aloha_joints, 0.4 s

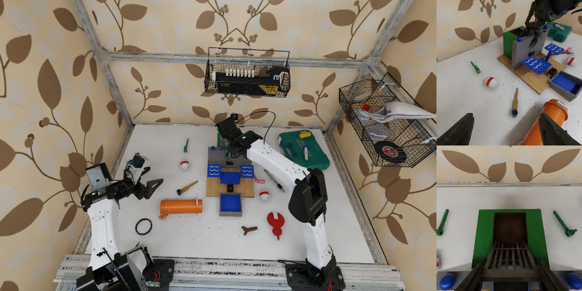R joints 42 123 116 -44 29 30, 472 0 193, 73 1 -69, 1 -100 -1, 59. L joints 29 58 44 -38 60 48, 272 293 215, 70 -59 -40, -65 -76 0, 75. Camera -128 51 879, 64 1 -77, 3 -100 1
[0.511, 1.016, 0.768, -0.662, 1.046, 0.838, 0.80, 0.729, 2.147, 2.027, -0.764, 0.499, 0.530, 0.63]

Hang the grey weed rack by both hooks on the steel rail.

[0.511, 1.016, 0.768, -0.662, 1.046, 0.838, 0.81, 0.727, 2.139, 2.022, -0.763, 0.506, 0.520, 0.18]
